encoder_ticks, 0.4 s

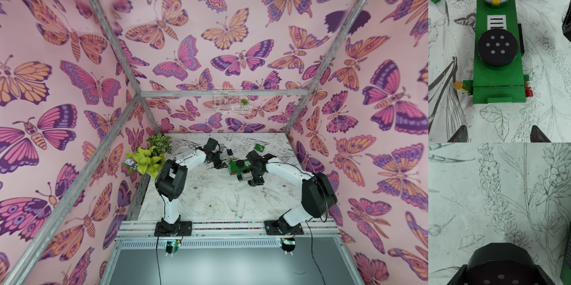R joints 28 91 62 -58 -2 -68, 243 -166 82, 1 5 -100, 99 10 2, 59. L joints -29 109 78 -28 34 44, 356 -1 120, 10 -69 -71, -99 -14 0, 56. Camera -114 77 889, 65 0 -76, -1 -100 0
2364,3087,2752,1386,2022,1274,59,1716,3292,2939,1728,2434,2545,56

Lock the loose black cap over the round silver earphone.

2252,3181,2950,1273,1987,1123,18,1716,3292,2939,1728,2434,2545,56
